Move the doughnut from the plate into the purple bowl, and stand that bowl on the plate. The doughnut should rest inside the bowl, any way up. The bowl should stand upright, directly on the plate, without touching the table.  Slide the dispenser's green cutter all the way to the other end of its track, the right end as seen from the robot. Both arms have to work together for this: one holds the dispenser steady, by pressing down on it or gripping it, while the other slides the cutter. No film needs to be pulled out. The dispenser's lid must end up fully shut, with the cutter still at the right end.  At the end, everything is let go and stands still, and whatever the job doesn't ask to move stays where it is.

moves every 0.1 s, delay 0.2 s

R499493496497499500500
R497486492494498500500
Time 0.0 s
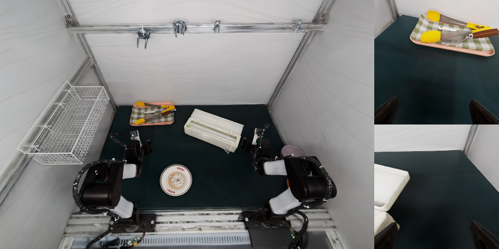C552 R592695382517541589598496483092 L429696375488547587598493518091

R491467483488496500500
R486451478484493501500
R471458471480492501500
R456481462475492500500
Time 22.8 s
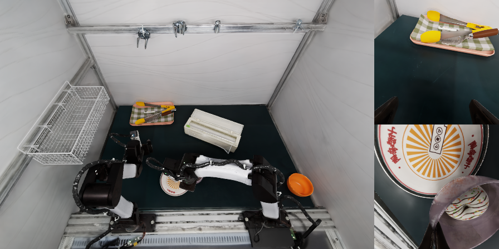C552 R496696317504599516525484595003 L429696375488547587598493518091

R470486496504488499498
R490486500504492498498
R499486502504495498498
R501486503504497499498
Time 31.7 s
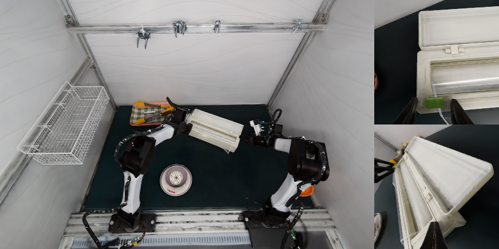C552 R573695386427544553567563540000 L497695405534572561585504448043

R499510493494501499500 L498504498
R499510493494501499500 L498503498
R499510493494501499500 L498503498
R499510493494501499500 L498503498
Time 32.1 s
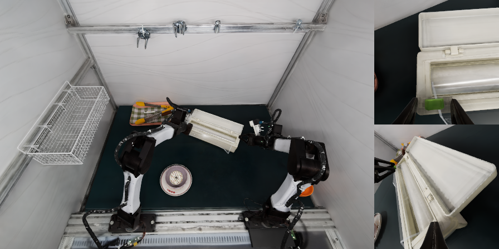C552 R572695386427543553567562541000 L497695405534571561585504448043

R499509493494501500500 L498503498
R500509494495502500500 L498503498
R500509494495502500500 L499503498
R500509494495501499500 L499503498
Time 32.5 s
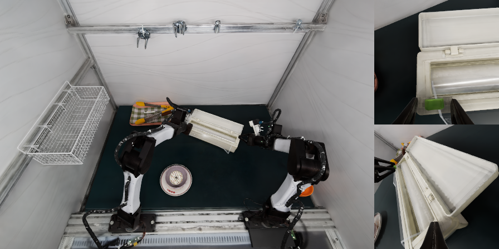C552 R572695386427544553567562541000 L497695405534571561585504448043

R501509495495501499500 L499503498
R501509495495501499500 L499503498
R501509495495501499500 L499503498
R501509495495501499500 L499503498
R501509495495501499500 L499503498
R501509495495501499500 L499503498
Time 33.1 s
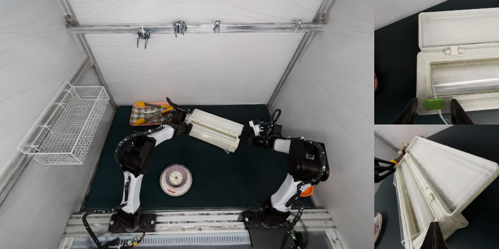C552 R572695386427543553567563540000 L497695405534571561585504448043

R501509495495501499500 L499503498
R501509495495501499500 L499503498
R501509495495501499500 L499502498
R501509495495501499500 L499502498
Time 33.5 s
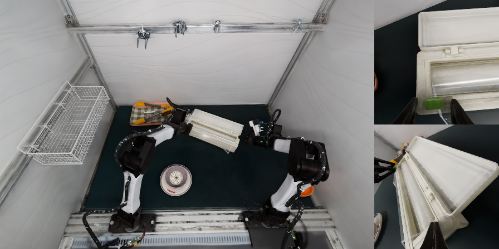C552 R572695386427543553567563540000 L497695405534571561585504447043

R501509495495501499500 L499502498
R501509495495501499500
R501509495495501499500
R501509495495501499500
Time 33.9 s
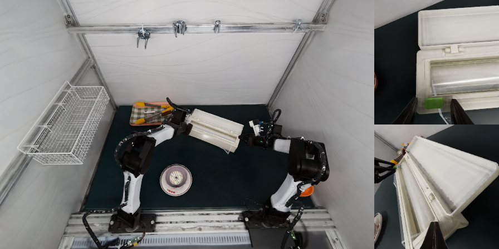C552 R572695386427543553567563540000 L497696405534572561585504447043

R501509495495501499500
R501509495495501499500
R501509495495501499500
R501509495495501499500
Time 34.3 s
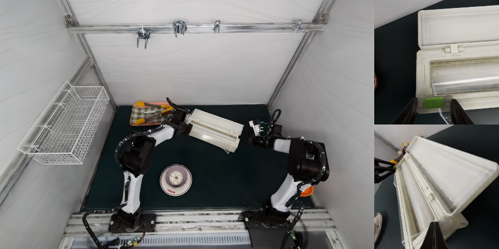C552 R572695386427543553567563540000 L497696405534572561585504447043

R501509495495501499500
R501509495495501499500
R501509495495501499500
R501509495495501499500
R501509495495501499500
R501509495495501499500
R501509495495501499500
R501509495495501499500
R501509495495501499500
R501509495495501499500
